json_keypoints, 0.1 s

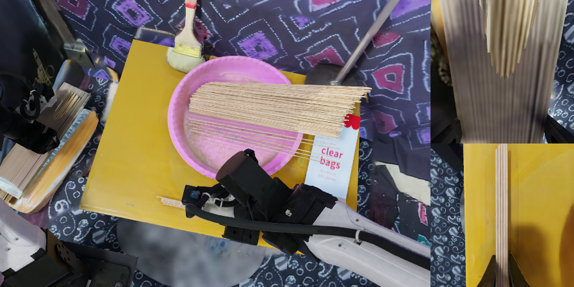R 163 60 17, -1 44 -90, 100 -1 -1, 12. L 277 543 -123, 13 -7 -99, -27 -96 3, 84. Camera 85 60 675, 31 6 -95, 20 -98 0
{"right": {"points": [163.4, 6.7, 124.5, 147.0, 60.1, 17.1, 178.6, 59.7, 16.7]}, "left": {"points": [261.8, 551.2, -4.5, 262.5, 492.5, -121.4, 291.1, 592.9, -125.0]}}

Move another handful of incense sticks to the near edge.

{"right": {"points": [163.4, 6.8, 124.5, 149.2, 60.1, 17.1, 176.3, 59.7, 16.8]}, "left": {"points": [263.3, 554.1, -0.7, 266.7, 498.8, -118.3, 294.9, 594.8, -120.0]}}
